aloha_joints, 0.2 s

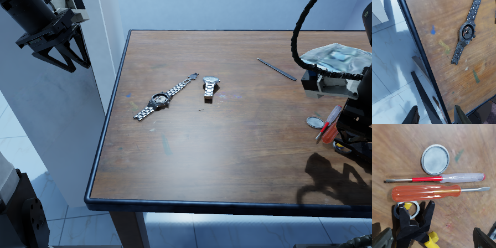R joints -8 72 39 -38 10 -63, 248 -295 60, 29 -22 -93, 75 -56 36, 87. L joints 15 105 87 -74 25 29, 341 245 127, 7 -42 -91, -25 -89 39, 39. Camera -107 37 377, 74 -1 -67, -1 -100 1
[0.256, 1.841, 1.520, -1.289, 0.434, 0.505, 0.42, -0.141, 1.265, 0.682, -0.662, 0.178, -1.101, 0.93]

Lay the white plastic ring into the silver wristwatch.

[0.287, 1.794, 1.551, -1.319, 0.444, 0.543, 0.42, -0.136, 1.265, 0.681, -0.662, 0.186, -1.093, 0.94]
